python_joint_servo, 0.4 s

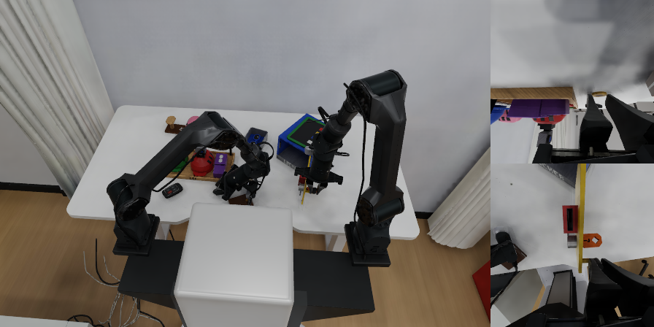R joints 27 108 -32 0 17 41, 201 -200 111, 1 1 -100, -20 -98 -1, 14. L joints -52 154 -87 33 65 20, 261 122 16, 10 66 -74, -99 15 0, 27. Camera -478 -11 983, 67 3 -74, 5 -100 0
right.servo_j([0.463, 1.877, -0.550, -0.008, 0.297, 0.708])
right.gripper.move(0.014)
left.servo_j([-0.907, 2.690, -1.519, 0.568, 1.135, 0.357])
left.gripper.move(0.027)

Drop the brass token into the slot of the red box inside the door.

right.gripper.move(0.007)
left.gripper.move(0.019)
